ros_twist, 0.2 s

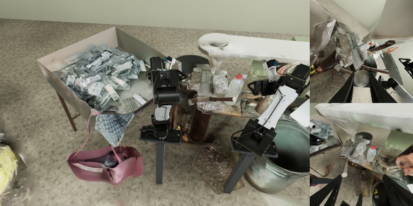R 176 -200 257, 76 37 -53, 41 -91 -4, 94. L 286 148 165, 52 -79 -33, -37 -55 74, 34. Camera -635 168 909, 68 10 -72, 15 -99 0

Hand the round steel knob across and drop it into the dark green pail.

right_twist: {linear: {x: 0.023, y: 0.140, z: 0.028}, angular: {x: 0.21, y: -0.33, z: 0.60}}
right_gripper: {position: 0.094}
left_twist: {linear: {x: -0.061, y: -0.100, z: 0.072}, angular: {x: -0.45, y: 0.41, z: 0.02}}
left_gripper: {position: 0.000}
